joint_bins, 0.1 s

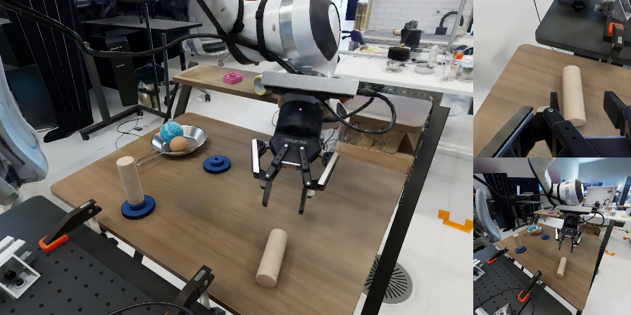R joints -17 63 16 -68 -32 75 -16, 505 -151 80, -78 -26 -57, -35 94 5, 49. Camera 185 -321 401, 65 53 -55, 61 -79 -4

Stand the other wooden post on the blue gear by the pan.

128 128 128 128 128 128 129 149
